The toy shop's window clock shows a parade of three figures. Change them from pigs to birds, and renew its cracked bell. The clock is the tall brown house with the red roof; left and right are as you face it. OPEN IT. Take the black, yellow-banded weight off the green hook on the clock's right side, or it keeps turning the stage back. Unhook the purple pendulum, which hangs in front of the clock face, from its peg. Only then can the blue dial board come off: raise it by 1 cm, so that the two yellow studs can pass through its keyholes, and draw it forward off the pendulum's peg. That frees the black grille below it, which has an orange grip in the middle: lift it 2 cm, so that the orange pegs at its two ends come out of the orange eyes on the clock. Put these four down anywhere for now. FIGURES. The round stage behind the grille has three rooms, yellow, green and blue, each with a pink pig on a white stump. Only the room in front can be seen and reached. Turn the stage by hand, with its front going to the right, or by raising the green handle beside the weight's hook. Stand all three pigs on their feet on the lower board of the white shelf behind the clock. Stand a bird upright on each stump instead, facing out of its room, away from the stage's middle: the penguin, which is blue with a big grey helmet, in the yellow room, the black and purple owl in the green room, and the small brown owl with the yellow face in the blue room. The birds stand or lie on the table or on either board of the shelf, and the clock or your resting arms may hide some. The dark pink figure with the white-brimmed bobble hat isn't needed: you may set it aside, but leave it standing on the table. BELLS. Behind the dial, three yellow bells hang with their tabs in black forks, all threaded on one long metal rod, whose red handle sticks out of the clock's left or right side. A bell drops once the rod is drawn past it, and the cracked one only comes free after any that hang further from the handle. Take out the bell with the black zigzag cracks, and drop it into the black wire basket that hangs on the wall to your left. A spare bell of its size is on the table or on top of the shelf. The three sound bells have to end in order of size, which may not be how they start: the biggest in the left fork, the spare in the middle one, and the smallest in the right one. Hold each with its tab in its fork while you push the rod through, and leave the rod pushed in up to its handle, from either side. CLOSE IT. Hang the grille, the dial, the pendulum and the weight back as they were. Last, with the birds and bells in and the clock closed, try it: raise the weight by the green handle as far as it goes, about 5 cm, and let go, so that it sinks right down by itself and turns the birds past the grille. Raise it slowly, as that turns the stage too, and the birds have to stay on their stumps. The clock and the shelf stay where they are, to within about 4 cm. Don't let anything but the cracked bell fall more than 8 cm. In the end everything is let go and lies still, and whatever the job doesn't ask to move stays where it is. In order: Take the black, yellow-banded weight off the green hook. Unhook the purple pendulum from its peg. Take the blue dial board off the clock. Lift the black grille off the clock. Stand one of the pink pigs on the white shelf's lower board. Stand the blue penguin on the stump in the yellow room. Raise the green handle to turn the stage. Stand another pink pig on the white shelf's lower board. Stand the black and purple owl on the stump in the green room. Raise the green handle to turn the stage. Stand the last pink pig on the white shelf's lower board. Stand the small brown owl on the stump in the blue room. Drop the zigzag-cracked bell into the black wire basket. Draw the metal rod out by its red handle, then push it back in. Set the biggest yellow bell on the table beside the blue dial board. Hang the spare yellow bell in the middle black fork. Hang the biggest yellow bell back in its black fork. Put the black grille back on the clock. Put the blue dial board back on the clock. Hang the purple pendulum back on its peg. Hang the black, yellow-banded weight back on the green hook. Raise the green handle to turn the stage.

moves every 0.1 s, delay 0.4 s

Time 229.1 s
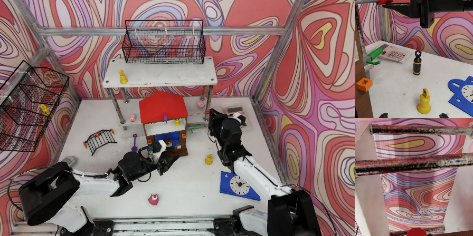C551 R538657384480513597503599488014 L498672343587503549549494413039

L455482524492512506500
L460482531493513507500
L462483534495513507500
L463484535496514507500
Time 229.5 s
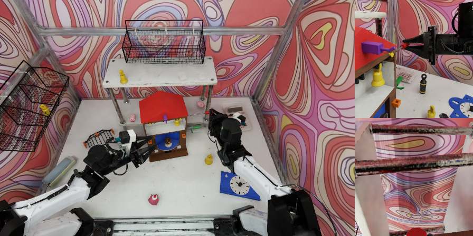C551 R538657384480513597503599488014 L477652345587492549549494413039

L462483536497513507500
L461481537498512506500
L460480537499511506500
L463482534499510505500
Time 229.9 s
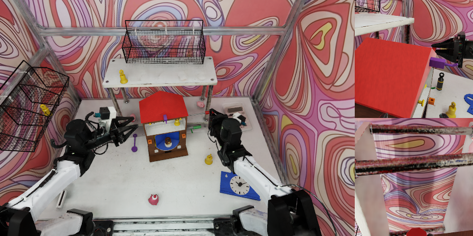C551 R538657384480513597503599488014 L459643362587499549549493413039

L465485532498509505500
L470489526496509504500
L473491523496508503500
L477495518495507501500
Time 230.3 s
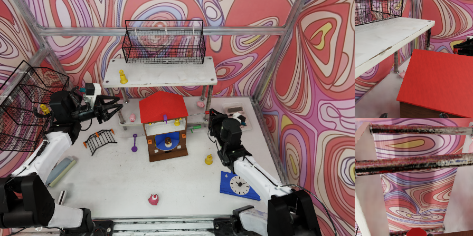C551 R538657384480513597503599488014 L444634380589504545546498411039

L480497514494506500500
L487498513494506499500
L493497513494505499500
L510502509493505497500
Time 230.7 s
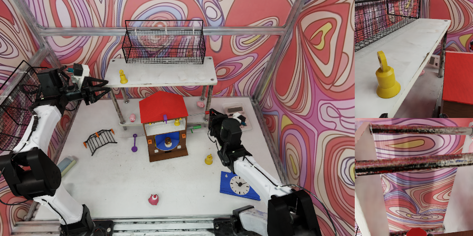C551 R538657384480513597503599488014 L432627394590509543543505410039

L524506506493505496500
L523506501494504496500
L518502499496503497500
L508497497498501498500
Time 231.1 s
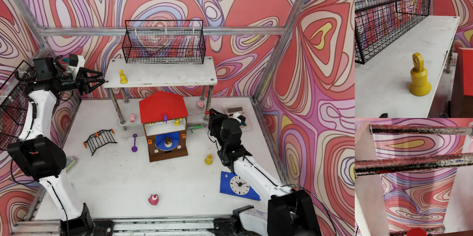C551 R538657384480513597503599488014 L426625403590512542541507409039

L504496496
L503496494
L503495493
L503494493
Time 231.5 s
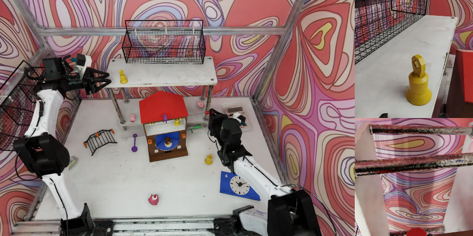C551 R538657384480513597503599488014 L431627405592512538538502408039

L503493493
L502494495
L501496497
hold
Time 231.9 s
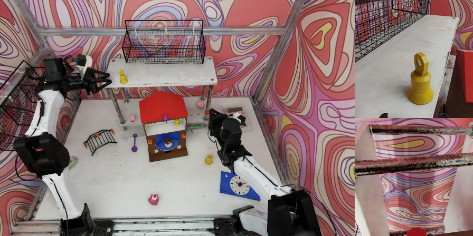C551 R538657384480513597503599488014 L431628405591512539539500408039

hold
hold
L512502503
L523503505
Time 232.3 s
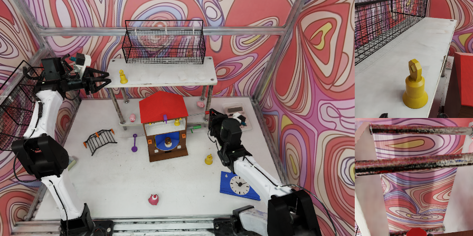C551 R538657384480513597503599488014 L432626404591512539539501408039

L530504508
L532501510
L527498513503497501500
L523498515503496501500
L514498512502496501500
